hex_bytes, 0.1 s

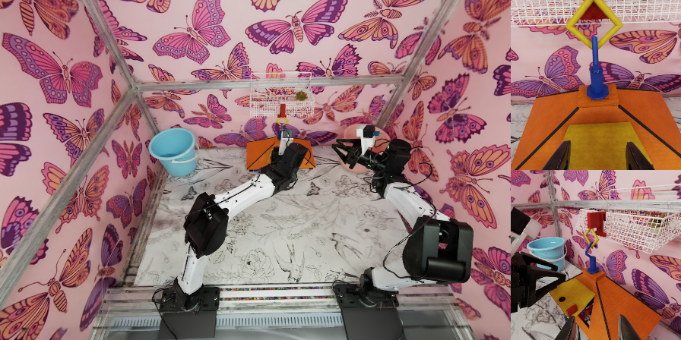R 285 536 549, -77 0 64, 64 2 77, 30. L 99 596 591, 1 29 96, 100 2 -2, 41. Camera 872, -1 78 63, 100 2 0

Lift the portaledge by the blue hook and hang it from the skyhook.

800800800800800800ABD7F88007CB7FF80180B8AD
